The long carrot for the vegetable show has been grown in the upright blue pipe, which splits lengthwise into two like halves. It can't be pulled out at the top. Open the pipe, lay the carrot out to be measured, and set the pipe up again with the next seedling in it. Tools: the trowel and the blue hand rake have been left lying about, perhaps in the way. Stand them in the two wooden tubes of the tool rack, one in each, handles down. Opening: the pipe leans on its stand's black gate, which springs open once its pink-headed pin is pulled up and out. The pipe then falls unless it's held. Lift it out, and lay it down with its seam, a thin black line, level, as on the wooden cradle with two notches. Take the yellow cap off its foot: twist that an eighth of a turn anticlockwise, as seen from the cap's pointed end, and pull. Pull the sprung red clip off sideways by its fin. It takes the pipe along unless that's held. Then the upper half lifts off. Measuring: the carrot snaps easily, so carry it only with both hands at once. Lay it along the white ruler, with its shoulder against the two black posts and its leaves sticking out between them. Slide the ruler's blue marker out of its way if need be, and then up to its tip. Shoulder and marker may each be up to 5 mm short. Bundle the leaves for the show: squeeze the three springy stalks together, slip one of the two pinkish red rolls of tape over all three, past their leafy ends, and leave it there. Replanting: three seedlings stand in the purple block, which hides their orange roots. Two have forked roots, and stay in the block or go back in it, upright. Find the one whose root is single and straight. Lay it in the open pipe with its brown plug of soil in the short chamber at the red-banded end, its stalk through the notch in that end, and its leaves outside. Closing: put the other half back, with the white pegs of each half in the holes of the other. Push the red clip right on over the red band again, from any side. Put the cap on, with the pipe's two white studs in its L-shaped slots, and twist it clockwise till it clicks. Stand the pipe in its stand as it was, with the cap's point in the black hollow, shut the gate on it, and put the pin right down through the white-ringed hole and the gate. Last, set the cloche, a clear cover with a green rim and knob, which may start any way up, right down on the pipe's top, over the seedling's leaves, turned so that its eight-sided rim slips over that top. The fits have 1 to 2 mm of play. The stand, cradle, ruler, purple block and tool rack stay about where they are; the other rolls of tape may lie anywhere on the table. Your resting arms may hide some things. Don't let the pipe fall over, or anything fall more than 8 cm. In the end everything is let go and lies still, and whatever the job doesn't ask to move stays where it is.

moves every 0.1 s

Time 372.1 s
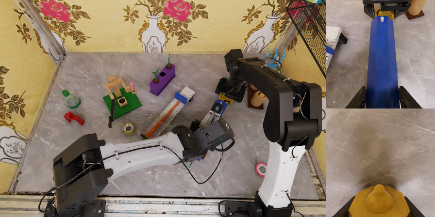C560 R566676367506599515587502451062 L536654321537571560586499449047

L501495501
L502496501
L502496501
L502495501
L502496501
L502495501
L502498500
L502500500
L502502500
L503504500501499500490
L503506500
L503508500501499501490
L503508500
L503508500
L503508500
L503508500
L502507501
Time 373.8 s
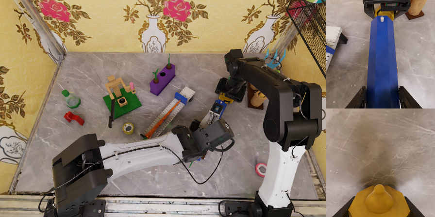C560 R566676367506599515587502451062 L536654321537571560586499449047

L501508502
L502507502
L502506502
L502506501
L502506502
L501505502
L501506502
L502505502
L502505502
L502506501
L502505501
L502505502
L501506502
L501505502
L502505501
L502505501
L502505502
L501506502
L501505502
L502505502
R494488507506500504490 L502507502
R489476513511499508490 L502509501500500502490
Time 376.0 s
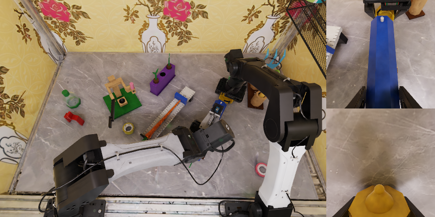C560 R566675366505599515587503451062 L536654321536571560586499449047

R486469513516499514490 L502511501
R484462516522499519490 L502511502
R485460518525500521490 L502510502
R486460521526500522490 L502510501
R485463523526500522490 L502510500
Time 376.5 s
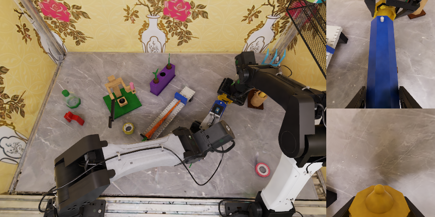C560 R562669363485595529584528453062 L536654320536571561586500449047

R484465521526500522490 L502510500
R485465520527499522490 L502510500
R486462521528499522490 L502510500
R489463520528499521490 L502510500
R491464519528499520490 L502510500
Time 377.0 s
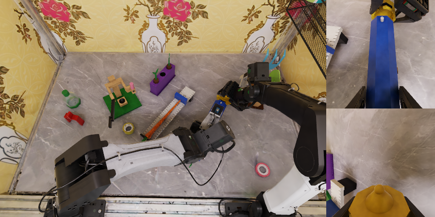C560 R559665361466583544574553458062 L536655321536571561586500449047

R492468515525500518490 L502509500
R492469514523500516490 L502509500
R493469516521499512490 L501509500
R494470517517499507490 L501509500
R497472517514500503490 L501509500
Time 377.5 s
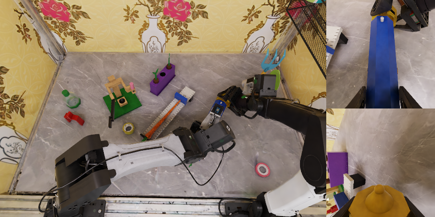C560 R557664358454570554563569464062 L536655321536570561586500450047

R498476514511500501490 L501509499
R500480510509501500490 L501509499
R500483509508501499490 L501509499
R501483510508501499490 L501509499
R502482512509501499490 L501509500
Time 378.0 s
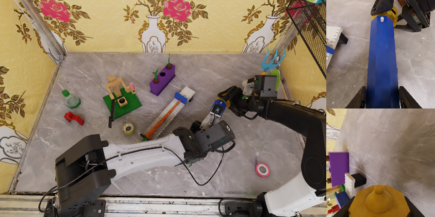C560 R557664358454570555562569463062 L536655321536570561586500450047

R501482513509501499490 L501509499
R501482513509501499490 L501509499
R501481513509501499490 L501509500
R501481514509500499490 L501509499
R501481514509500499490 L501509499
R501481514509500499490 L501509499
R501481514509500499490 L501509499
R501481514509500499490 L501509500
R501482513509500499490 L501509499
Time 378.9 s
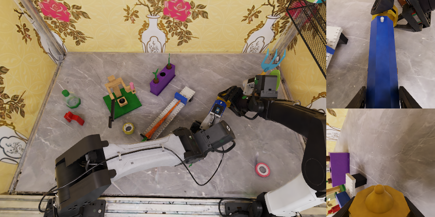C560 R558663358455569556562570464062 L536655321536570562586500450047

R501484512508500499490 L501509499
R500489510506500500490 L501509499
R500492508504500500490 L501509499
R500494507503500500490 L501509499
R500494506 L501509499
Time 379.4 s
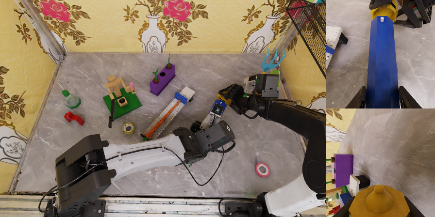C560 R558661359455567559562571467062 L536655321536570562586500450047

R500494506 L501509499
R500494506 L501509499
R500494506 L501509499
R500494506 L501509499
R500495506 L501509499
R500496505 L501509499
R500498503 L501509499
L501509499
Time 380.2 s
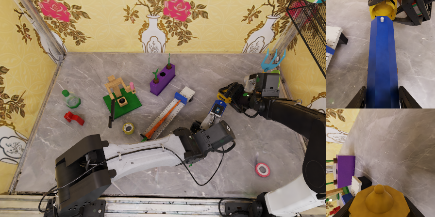C560 R558659360455566560562571468062 L536655321536570562586500450047

L501509499
R498499498 L501509499
R496499496500499500490 L501509499
R494499493 L501509499
R492500491500498500490 L501509499
R491502490 L501509499
R491506488 L501509499
R491508486497498500490 L501509499
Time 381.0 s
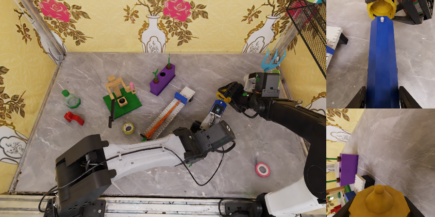C560 R556657360454565561563572470062 L536655321536570562586500450047

R492508487497498500490 L501509499
R494507489 L501509499
R496507490 L501509499
R496508491 L501509499
R496508491 L501509499
R496508491 L501509499
R496508491 L501509499
R496508491 L501509499
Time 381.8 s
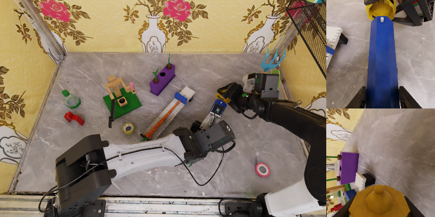C560 R555657359454565561563572471062 L536655321536570562586500450047

R496508491 L501509499
R497508492 L501509499
R498505495 L501509499
R500503497 L501509499
R500502498 L501509499
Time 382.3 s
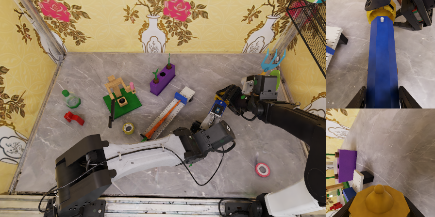C560 R554659357453566559563571470062 L536655321536570562586500450047

R500502498 L501509499
R500502498 L501509499
R500502498 L501509499
R500502498 L501509499
R500501498 L501509499
L501509499
L501509499
L501509499
R499502496 L501509499
R497503493 L501509499
R496503491499499500490 L501509499
R495501492 L501509499
R496501495 L501509499
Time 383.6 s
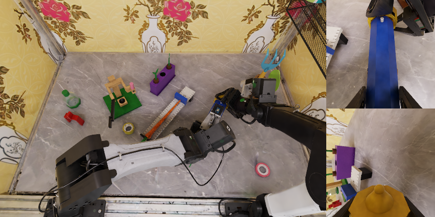C560 R553660354453567558564571470062 L536655321536570562586500450047

R496504496499499500490 L500509499
R495505494497499502490 L500508499498501502490
R494505491495498504490 L500508499498501502490
R492505489493498505490 L500509499498501502490
R491505486492498507490 L500508499498501502490
R490505485492498507490 L500508499498501502490
R489505483490498508490 L500508499498501502490
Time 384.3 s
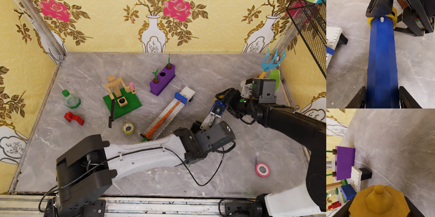C560 R553660354454567559564571469062 L537655321536570562586501450047

R487505480489498508490 L500508499498501502490
R487505479488497508490 L500509499498501502490
R487505480489497508490 L500508499498501502490
R486505481490496508490 L500508500497501501490
R486505482491496507490 L500508500497501501490
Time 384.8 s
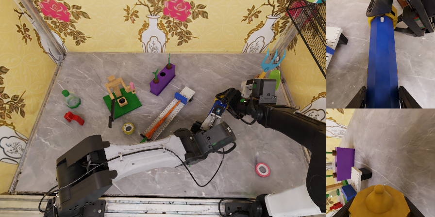C560 R554660354454567558562571467062 L537655320535570562586501450047

R486505481491495507490 L500508500497501501490
R486505481490495507490 L500508500497501501490
R486505481490495507490 L500508500497501501490
R486505481491495507490 L500509500497501501490
R486504482491495507490 L500508500497501501490
R489504486493496505490 L500508500497501501490
R492504490495497504490 L500509500497501501490
R494504492496498502490 L500508500497501501490
R496506494496499501490 L500508500497501501490
R496508493495499501490 L500508500497501501490
R496511491494498501490 L500508500497501501490
R495513489493498501490 L500508500497501501490
R495516488492498501490 L500508500497501501490
R495518486491498501490 L500508500497501501490
R495521485490498501490 L500508500497501501490
R495520485490498501490 L500508500497501501490
R495520485490498501490 L500508500497501501490
R495520485490498501490 L500508500497501501490
R495520485490498501490 L500508500497501501490
R495520485490498501490 L500508500497501501490
R495520485490498501490 L500508500497501501490
R495517487491498502490 L500508500
R499514490493499501490 L499508500
R500513492494500500490 L499508500
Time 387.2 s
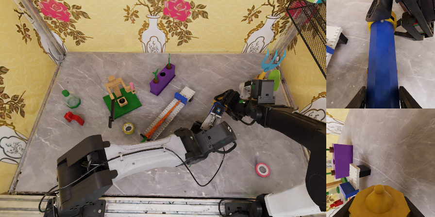C560 R552661352452568555562571466062 L537655321535570562587501450047

R500513493494500500490 L499508500
R501513493495500500490 L499508500
R501513493495500500490 L499508500
R500510493495500501490 L499508500
R499507494496499502490 L499508500
R498504494496498503490 L499508500
R498501495497498504490 L499508500498502502490
R497500494497498504490 L500508500498502502490
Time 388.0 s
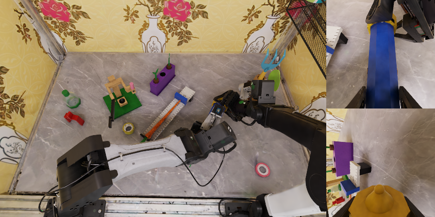C560 R551661351450568553561572465062 L537655321535570562587500450047

R497500494497499503490 L499508500498502502490
R497500493497499503490 L499508500498502502490
R496500492497500502490 L499508500
R496500492497500502490 L499508500498502502490
R497500493497500502490 L499508500498502502490
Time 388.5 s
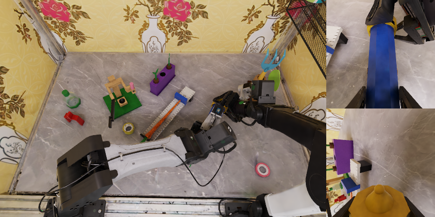C560 R551661350448568552559572465062 L537655321535570562587500451047

R497500493 L499508500
R497500493 L499508500498502502490
R497500493 L499508500498502502490
R497500493 L499508500498502502490
R497500493 L499508500498502502490
R497500493 L499508500498502502490
R497500493 L499508500498502502490
R500503491495500498490 L499508500498502502490
R502506488492501494490 L499508500498502502490
R505509486489502491490 L499508500498502502490
R507512484487502488490 L499508500
R507511484486502486490 L499508500
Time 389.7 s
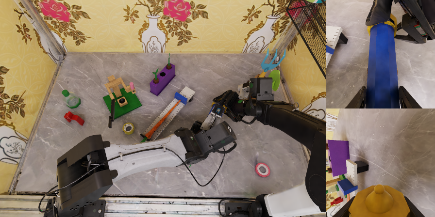C560 R551662350453573549563567460062 L537655321535570562587500450047

R507510484486501484490 L499508500
R507510484486500483490 L499508500
R507509484486499482490 L499508500
R507509485486499482490 L498508501
R508508485486500482490 L498508501
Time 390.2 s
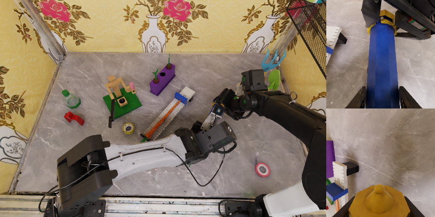C560 R552662349467585541573551453062 L537655320536570562586500450047

R508508484486500482490 L499508501
R508507484486499482490 L499508501
R509507484486499482490 L498508501
R509506484486499481490 L498508501
R510505484487499481490 L498508501
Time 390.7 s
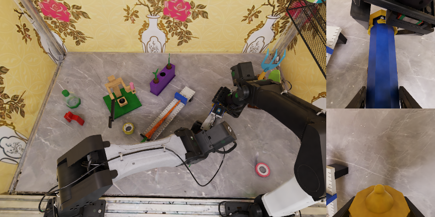C560 R552663349481593532579534450062 L537655320536570562586500450047

R510504484487500481490 L499508501
R509503485487500482490 L499508501
R508502486487500482490 L499508501
R507502487487500482490 L498508501
R507501488488500483490 L499508501
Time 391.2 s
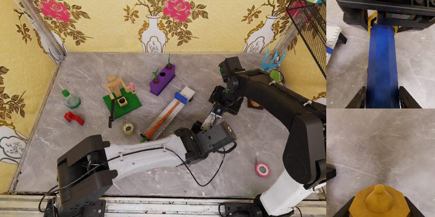C560 R553663348499598521584512448062 L537655320536570562586500450047

R505501490490500486490 L499508501
R503501492492500490490 L499508501
R500501494494500492490 L498508501
R497501496495499494490 L499508501
R497501497496499496490 L499508501
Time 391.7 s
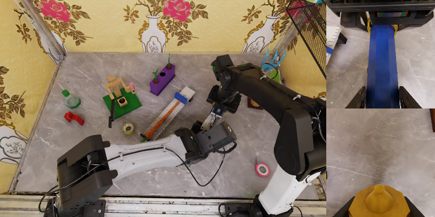C560 R553663348509598515585500447062 L537655320535570562586500450047

R497501497496499497490 L499508501
R497501497497500498490 L499508501
R497501497 L499508501
R497501497 L498508501
R497501497 L498508501
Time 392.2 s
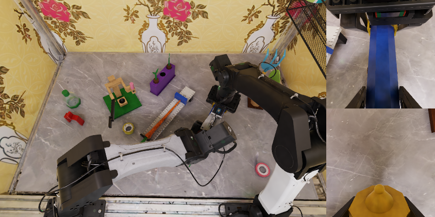C560 R553664348511598514585498448062 L537655320535570562586500450047

R497501497 L499508501
R497501497 L499508501
R497501497 L499508501
R497500497 L499508501
R497501497 L499508501
R499501498 L497504501500500502517
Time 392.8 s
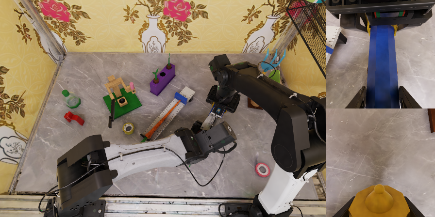C560 R553664348512598514585497448062 L537655320535570562587500450048

R500501500500500500490 L496501501501499502517
L496498496499501501516
R503500504 L496489490498503499500
R504499506 L490473485498504496500
R505499507503501500490 L482460480498505495500
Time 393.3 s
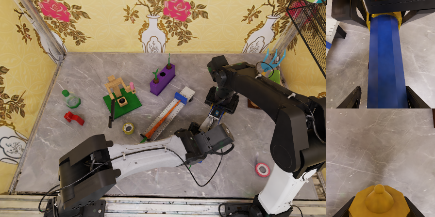C560 R552664346511599511586496449062 L535659320533573560586502450063

R505499507503502500490 L484456482498505494500
R505499508503502500490 L480452494499503494500
R505499509504501499490 L473457506499501496500
R505499509504501499490 L464463512499500498500
R506499509504501499490 L472470509
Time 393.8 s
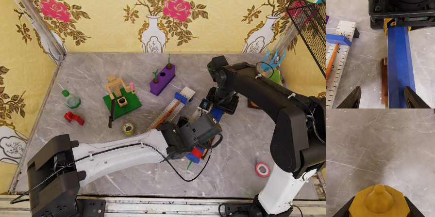C560 R551664346510599510586496449062 L524648321534575558587499451063

R505499509504501499490 L474469506499501498500
R505499509504501499490 L473467507
R506499509504501499490 L467465509499501498500
R505499509504501499490 L474467507500501497500
R505499509504501499490 L473467506500502497500
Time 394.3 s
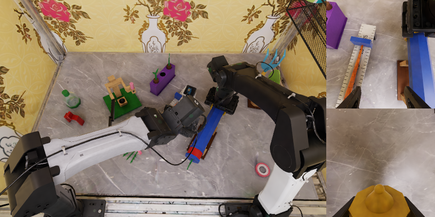C560 R551664346510599510586496449062 L513642328531576557589499454063

R505499509504501499490 L471470504500503497500
R506499509504501499490 L465468504499503497500
R505499509504501499490 L473470503500503496500
R505499509504501499490 L473470500501504496500
R505499509504501499490 L470474497500505496500
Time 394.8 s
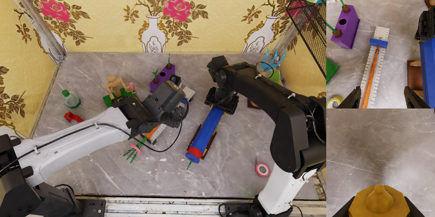C560 R551664346510599510586496449062 L501637333530577556589497455063

R505499509504501499490 L463474497500505496500
R505499509504501499490 L458471499500505495500
R505499509504501499490 L459471496501506495500
R505499508504501499490 L460474492501507495500
R505499507503501499490 L461478489501508495500
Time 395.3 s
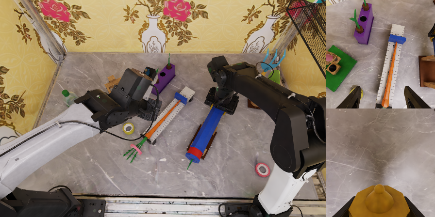C560 R551664346510599510586497449062 L482632336531578554590494457063

R504499507503501499490 L461480489501508495500
R503499507503501499490 L462480488502509495500
R503499507503501499490 L463480490504508494500
R503499507503501499490 L464480491506508494500
R503499507503501499490 L466480493508508494500
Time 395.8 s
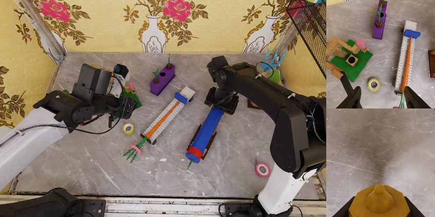C560 R551664346510599510586497449062 L463630336534577554590491457063

R503499507503501499490 L467480495510508494500
R503499507503501499490 L468480497513508494500
R503499506503501499490 L468479499515507494500
R503499505 L484478499514508495500
R503499503 L484479499514507496500
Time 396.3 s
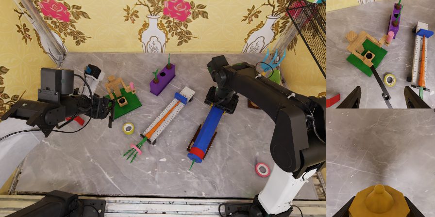C560 R551664347510599512586497449062 L446629337535573558590490457063

R503499502 L481482499514507496500
R503499502 L469486498514504496500
R503499502 L478485498514505497500
R503499502 L482485498515506498500
R503499502 L480487498516506499500
